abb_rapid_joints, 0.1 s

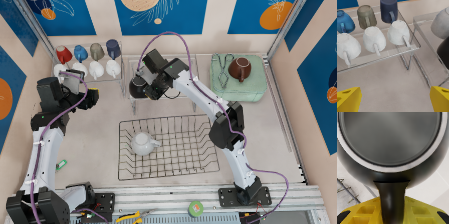R joints 40 128 130 -67 -4 -9, 395 45 176, 28 32 -90, 77 -64 0, 15. L joints 8 65 57 -24 20 11, 362 291 261, 83 -23 -51, -27 -96 1, 70. Camera -144 2 964, 49 -2 -87, -4 -100 0
T_ROB_R: MoveAbsJ [40.4,127.7,129.9,-66.7,-3.7,-8.9], vmax, fine, tool0;
T_ROB_R: g_MoveTo 15.1;
T_ROB_L: MoveAbsJ [7.9,65.4,57.3,-23.8,19.9,11.0], vmax, fine, tool0;
T_ROB_L: g_MoveTo 70.0;

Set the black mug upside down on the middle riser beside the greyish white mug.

T_ROB_R: MoveAbsJ [40.3,127.2,130.2,-67.1,-3.8,-8.8], vmax, fine, tool0;
T_ROB_R: g_MoveTo 0.0;
T_ROB_L: g_MoveTo 69.9;
